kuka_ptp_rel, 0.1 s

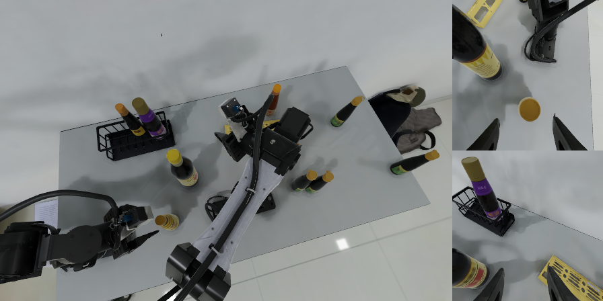R joints -49 42 42 -72 -60 -68, 186 -223 212, 76 45 -47, 50 -86 -2, 44. L joints -96 33 32 -46 -12 -12, 12 21 156, 13 -70 -70, -98 -18 0, 54. Camera -66 -165 715, 36 -9 -93, -26 -97 -1

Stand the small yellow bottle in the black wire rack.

R: GRIP(44.7)
L: PTP_REL {A1 1.24, A2 1.00, A3 -1.01, A4 2.15, A5 1.11, A6 0.83}
L: GRIP(55.4)
